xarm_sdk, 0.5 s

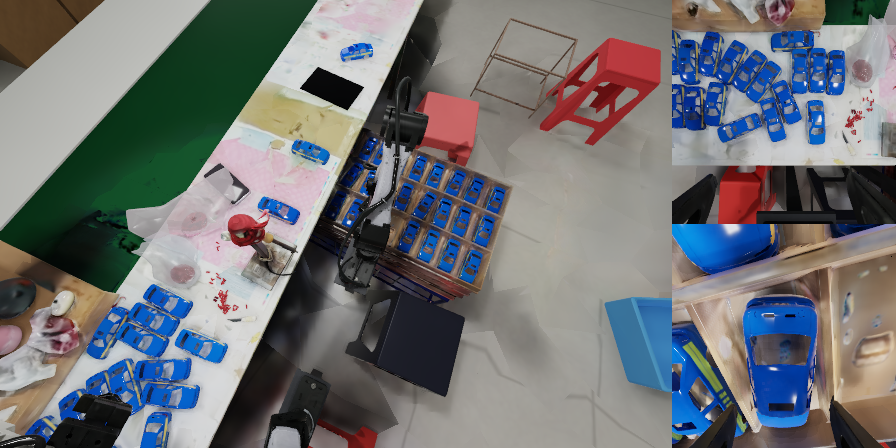R 27 -418 50, 0 2 -100, -96 29 1, 64. L 272 270 549, 48 -1 -88, 0 -100 1, 92. Camera 0 0 1026, 14 -33 -93, -92 -39 0
right.set_servo_cartesian([26.6, -418.1, 49.6, 179.6, 1.2, -107.1])
right.set_gripper_position(594)
left.set_servo_cartesian([272.1, 269.6, 548.6, 179.5, -28.6, 0.0])
left.set_gripper_position(850)

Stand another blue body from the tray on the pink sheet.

right.set_servo_cartesian([26.5, -418.9, 33.6, 179.8, 1.0, -106.7])
right.set_gripper_position(596)
left.set_servo_cartesian([272.2, 269.6, 548.7, 179.5, -28.7, -0.1])
